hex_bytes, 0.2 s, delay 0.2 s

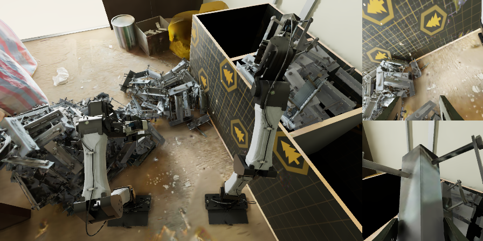R 333 371 555, 49 4 87, 87 -1 -49, 56. L -125 625 380, 86 41 31, 13 42 -90, 47. Camera 964, 1 83 56, 100 -1 0

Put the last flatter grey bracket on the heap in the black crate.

77580784A7E47768017898008008008008008007E2
